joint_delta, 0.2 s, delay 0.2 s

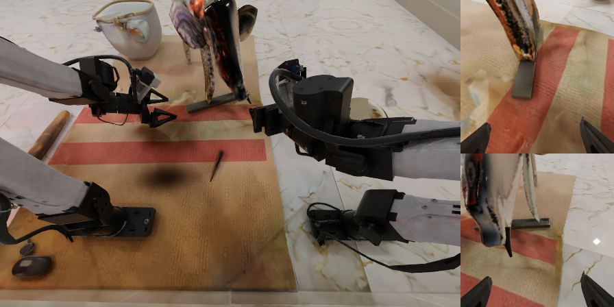R joints 49 67 25 14 28 14, 278 -96 154, 86 30 -40, 33 -94 0, 91. L joints 9 100 44 -6 55 55, 353 220 74, 40 -77 -51, -88 -47 2, 90. Camera -30 0 454, 48 1 -88, 1 -100 -1

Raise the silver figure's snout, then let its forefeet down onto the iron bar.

R500500500500500500501 L500502507495497500501
